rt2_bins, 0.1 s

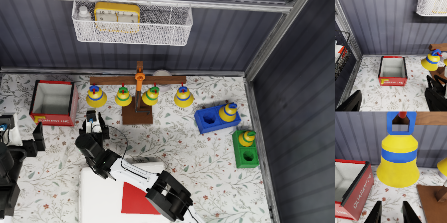R 473 121 154, 97 6 -22, 7 -100 1, 32. L 357 305 337, 93 0 -35, 0 -100 0, 92. Camera 2 -2 1205, 42 -13 -90, -6 -99 12

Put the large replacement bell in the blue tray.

0 128 126 143 126 132 137 156 128 128 128 128 128 128 0
